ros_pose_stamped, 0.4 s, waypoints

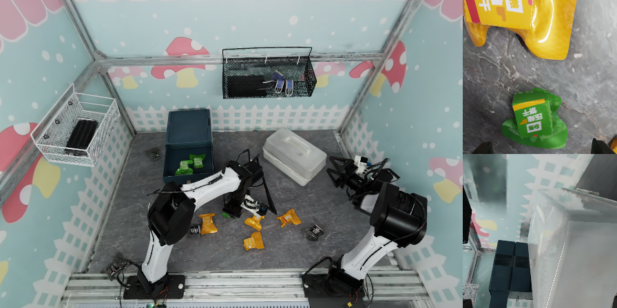R 413 -373 143, 81 58 -9, 4 -21 -98, 90. L 259 23 65, -1 3 -100, -91 42 2, 65. Camera -119 45 883, 63 0 -78, -1 -100 0
right_pose: {position: {x: 0.4125, y: -0.3730, z: 0.1433}, orientation: {x: -0.687, y: 0.272, z: -0.366, w: 0.565}}
right_gripper: {position: 0.0899}
left_pose: {position: {x: 0.2587, y: 0.0232, z: 0.0654}, orientation: {x: -0.539, y: 0.842, z: 0.015, w: 0.002}}
left_gripper: {position: 0.0649}

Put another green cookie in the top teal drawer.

right_pose: {position: {x: 0.4132, y: -0.3729, z: 0.1427}, orientation: {x: -0.687, y: 0.274, z: -0.367, w: 0.564}}
right_gripper: {position: 0.0901}
left_pose: {position: {x: 0.2591, y: 0.0169, z: 0.0157}, orientation: {x: -0.529, y: 0.849, z: 0.008, w: 0.003}}
